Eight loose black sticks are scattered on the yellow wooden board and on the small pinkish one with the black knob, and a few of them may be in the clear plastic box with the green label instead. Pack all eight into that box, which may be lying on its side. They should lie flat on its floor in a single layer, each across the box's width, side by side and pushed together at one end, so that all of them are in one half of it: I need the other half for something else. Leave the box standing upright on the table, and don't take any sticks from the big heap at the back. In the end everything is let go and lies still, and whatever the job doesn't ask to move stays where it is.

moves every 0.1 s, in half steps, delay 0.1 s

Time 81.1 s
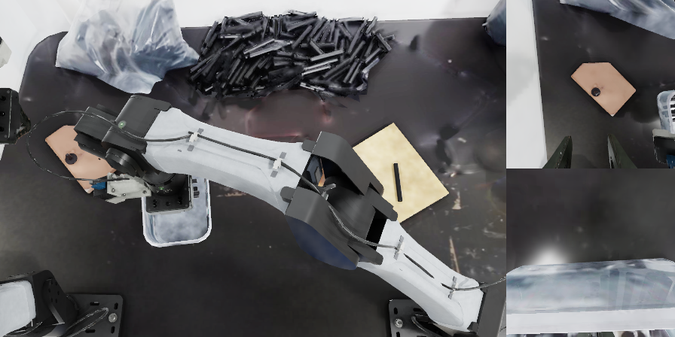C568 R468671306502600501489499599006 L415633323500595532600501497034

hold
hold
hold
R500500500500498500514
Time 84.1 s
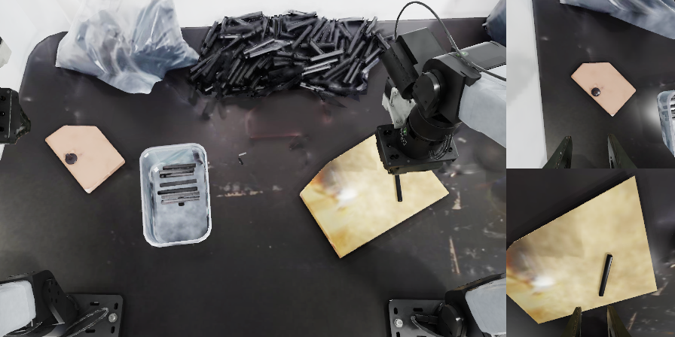C568 R560658314501600498600499510025 L415633323500595532600501497034

R514520502504516497500
R512508500504512497500
R512500502504510497500
R512498502504510497500
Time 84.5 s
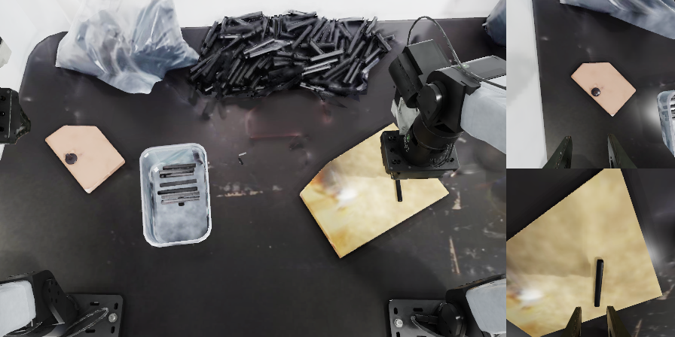C568 R562662314501600498600499504025 L415633323500595532600501497034

R513498504504510497500
R513498504504510497500
R513496504504508497500
R513496504504508497500
R513496504504508497500
R511496504504508497500
R513496504504508497500
R509496503504508497500
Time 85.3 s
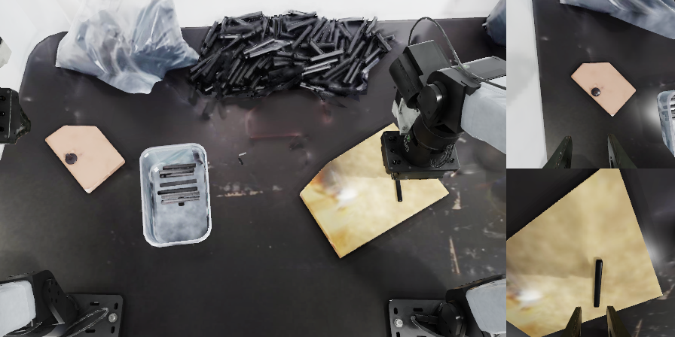C568 R562662314501600498600499503025 L415633323500595532600501497034

R509496503502508498500
R509496503502506498500
R509496503504506497500
R509496503504506497500
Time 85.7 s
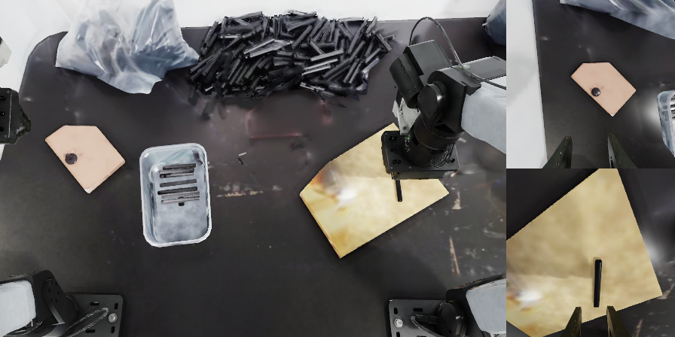C568 R562662314501600498600499502025 L415633323500595532600501497034

R509496503502506498500
R509496503502506498500
R509496503504506497500
R507496503504506497500
R509496503502506498500
R509524503
R510550502500504500500
R512552496496504499500
R513544492491504497500
R508522497
